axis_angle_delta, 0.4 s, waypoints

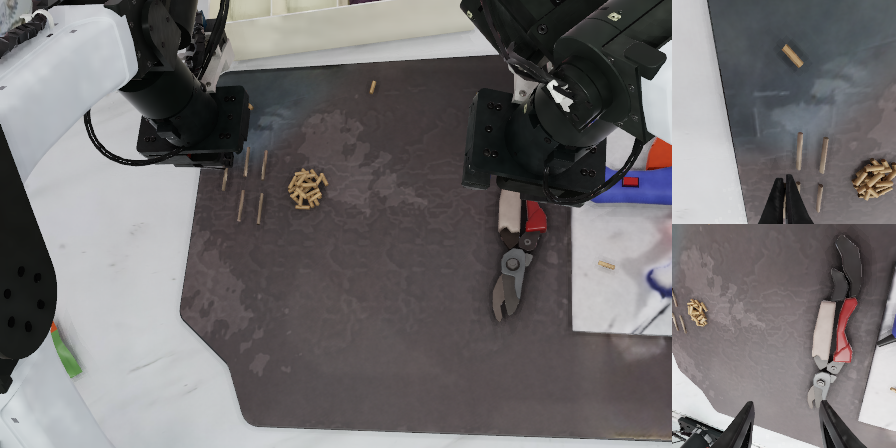R 310 5 113, 9 34 -94, -5 -94 -35, 49. L 378 284 37, 6 -6 -100, -2 -100 6, 3. Camera 10 11 719, 39 20 -90, 7 -98 -18

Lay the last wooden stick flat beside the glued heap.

right position: 0.0 -2.3 -2.1; rotation: -0.95 0.29 -0.06 12.5; gripper: 5.3
left position: -1.2 0.9 -2.0; rotation: 0.62 0.76 0.21 4.9; gripper: 1.5
